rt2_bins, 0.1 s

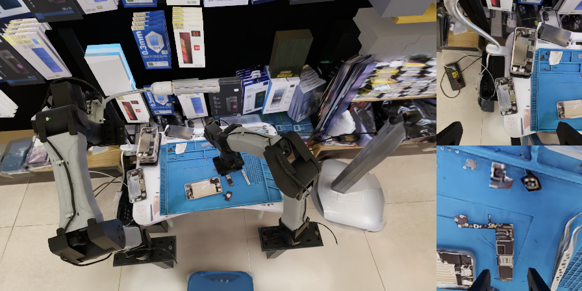R 254 -63 37, 0 -1 -100, 26 -96 1, 38. L 277 296 303, 44 -1 -90, 2 -100 3, 92. Camera -151 -7 920, 51 -3 -86, -9 -100 -2

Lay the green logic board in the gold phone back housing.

0 128 128 127 128 128 128 153 128 128 128 128 128 128 0
